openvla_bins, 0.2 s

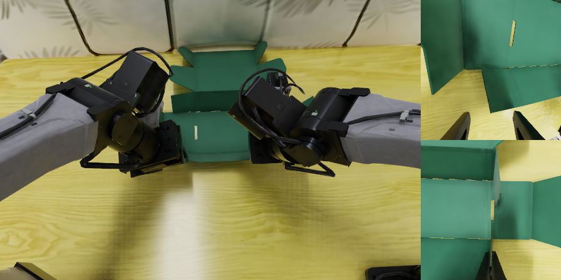R 114 3 630, -2 0 100, 100 -7 2, 2. L -72 38 612, 34 33 88, 93 -26 -26, 50. Camera 635, 1 -42 -91

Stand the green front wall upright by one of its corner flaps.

127 122 128 103 130 129 0 128 128 128 128 128 128 154
